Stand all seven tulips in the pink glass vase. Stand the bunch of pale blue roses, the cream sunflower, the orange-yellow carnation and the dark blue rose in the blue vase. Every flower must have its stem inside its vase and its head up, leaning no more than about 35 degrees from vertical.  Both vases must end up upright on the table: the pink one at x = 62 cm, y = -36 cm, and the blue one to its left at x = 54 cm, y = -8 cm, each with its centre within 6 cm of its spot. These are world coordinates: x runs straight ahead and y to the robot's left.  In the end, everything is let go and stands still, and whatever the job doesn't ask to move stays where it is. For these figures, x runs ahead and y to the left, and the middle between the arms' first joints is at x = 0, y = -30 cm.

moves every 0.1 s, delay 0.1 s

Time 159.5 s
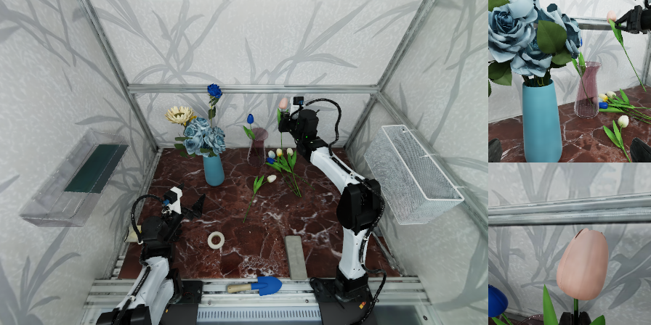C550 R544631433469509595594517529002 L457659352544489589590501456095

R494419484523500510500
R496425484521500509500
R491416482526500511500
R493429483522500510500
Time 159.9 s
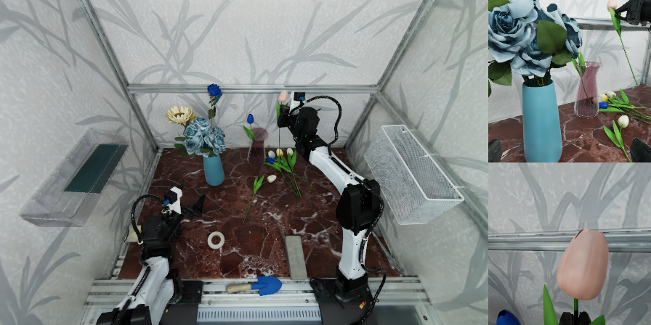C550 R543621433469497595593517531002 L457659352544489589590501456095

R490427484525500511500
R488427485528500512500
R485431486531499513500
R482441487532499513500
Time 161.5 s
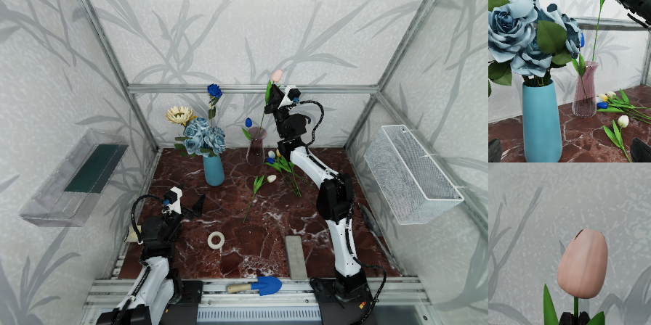C550 R531597431474442577589516543003 L457659352544489589590501456095

R500484491504500502500
R500489493503500502500
R500495496
R501497498
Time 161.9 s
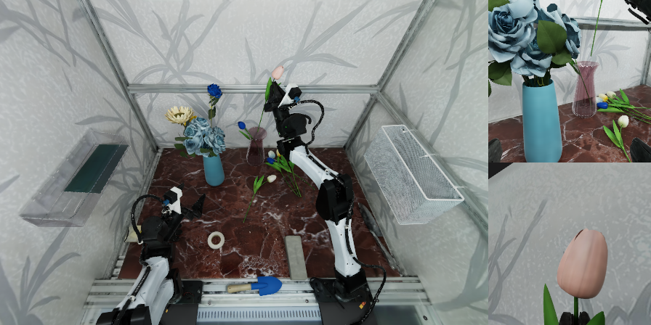C550 R531594429475439575589516543003 L457659352544489589590501456095

R501498499
R501498499
R501498499
R501498499
R501498499
R501498499
R501498499
R501498499
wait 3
R498499498502500498500
R495499497505500497500
R489501495509500495500
R484503493513500493500
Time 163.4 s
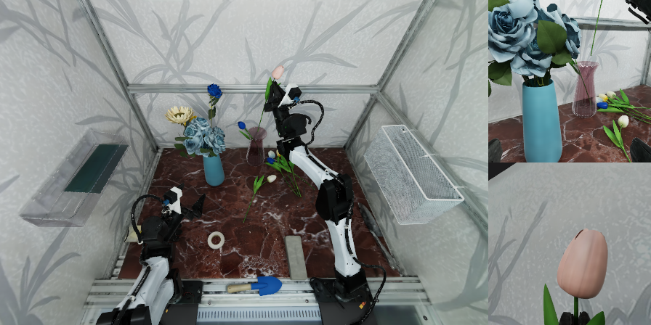C550 R531593428475437574589515543002 L457659352544489589590501456095

R483508495512499493500
R481518499509499493500
R484524504504499494500
R488524505502499496500
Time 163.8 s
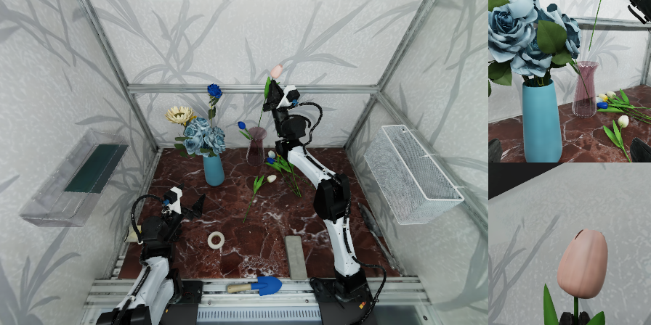C550 R529591425473430566590507544002 L457659352544489589590501456095

R490526507500499497500
R489531509498499497500
R485546519493499495500
R482559527488499493500
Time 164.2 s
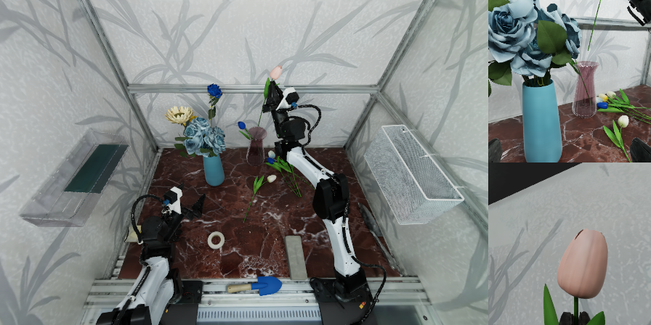C550 R528591424473428564590505544002 L457659352544489589590501456095

R479568532485499491500
R478574535483499490500
R481563530485499492500
R482560527486498492500
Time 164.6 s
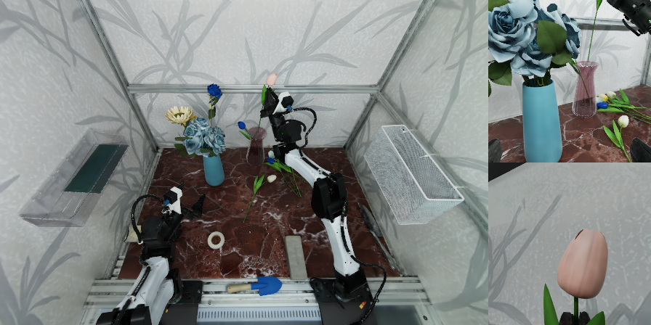C550 R526601429470435570590505543002 L457659352544489589590501456095

R483561526485498492500
R482568528484498492500
R482573529483498491500
R481579529483498491500
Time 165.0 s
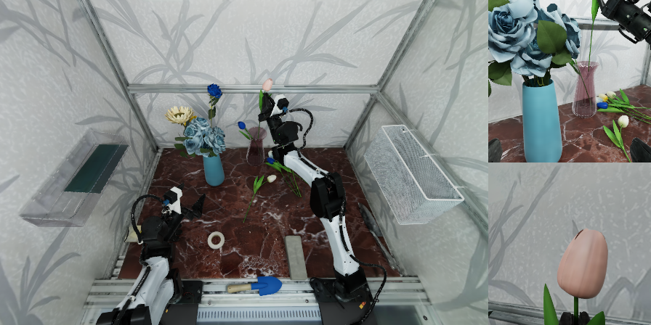C550 R524610434467443575590505543002 L457659352544489589590501456095

R484566523486499493500
R486565521487499493500
R487563519488499494500
R487564518488499494500
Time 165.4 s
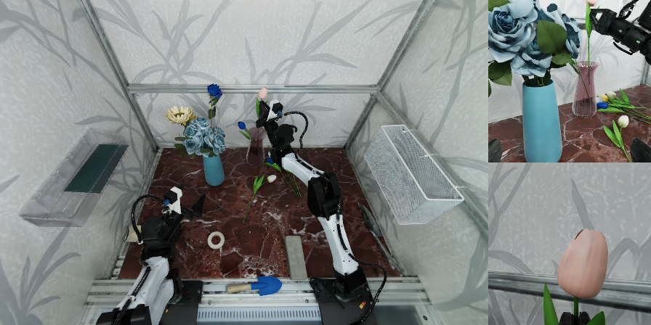C550 R521622439465452581590505543002 L457659352544489589590501456095

R487565517489499494500
R488561515490499495500
R489556512491499495500
R490550510492499496500
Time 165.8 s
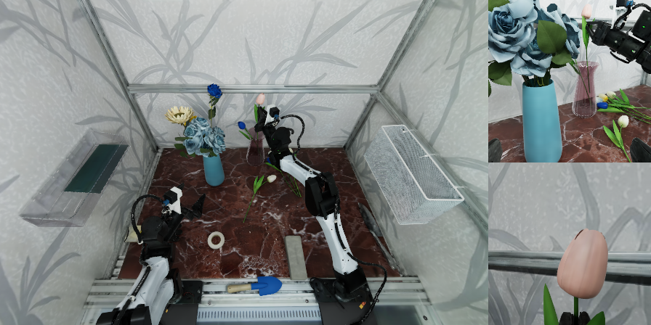C550 R520631442463459583590505542002 L457659352544489589590501456095

R491545509493499496500
R491542508493499496500
R491543508493499496500
R491543508493499496500
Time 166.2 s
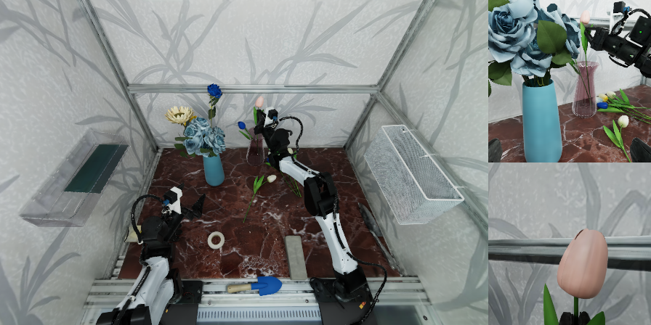C550 R519635443463461584591505542003 L457659352544489589590501456095

R491544508494498497500
R491544508494498496500
R492540507494499497528
R492534505495499497528
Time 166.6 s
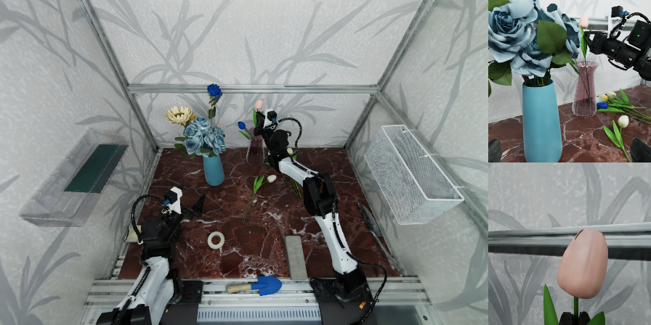C550 R519639444462464585591505542008 L457659352544489589590501456095

R493530504496499498516
R493530504496499498500
R493530504496499498500
R494527504496499498500
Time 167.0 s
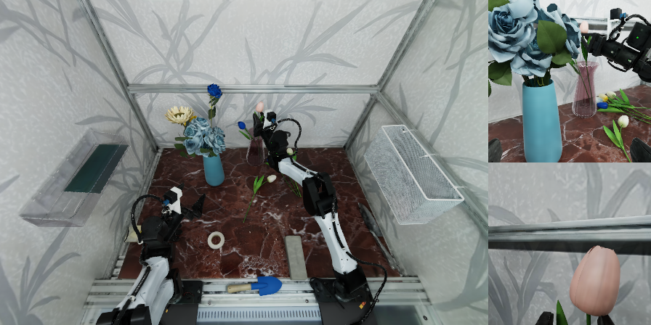C550 R518641444462465586591505542030 L457659352544489589590501456095

R496519502497499498500
R498508501
R500498499
R500495499
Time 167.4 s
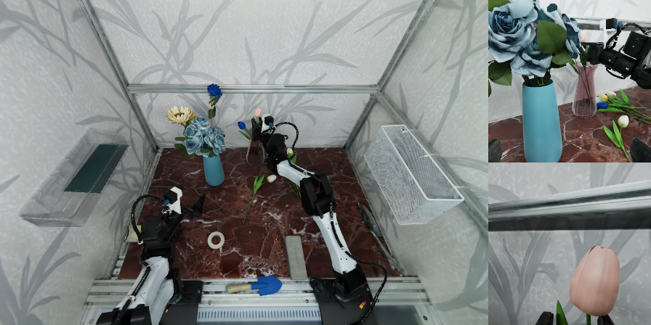C550 R517648445461469587590505543030 L457659352544489589590501456095

R500496499
R500496500
R501496500
R501495500
R501496500
R501496500
R501496500
R501496500
R501496500
R503495495
R505495490
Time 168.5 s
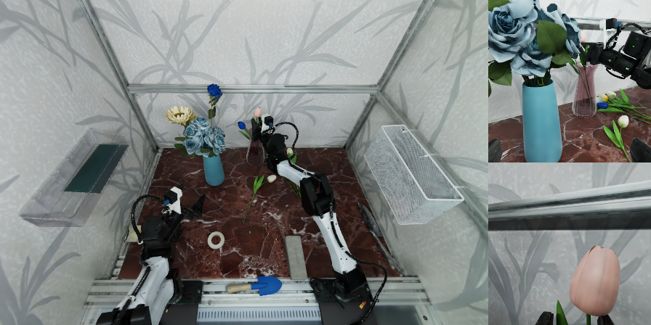C550 R517648445460469586590504543030 L457659352544489589590501456095

R511494479
R516486468
R520486464499499499500
R523485463499498497500
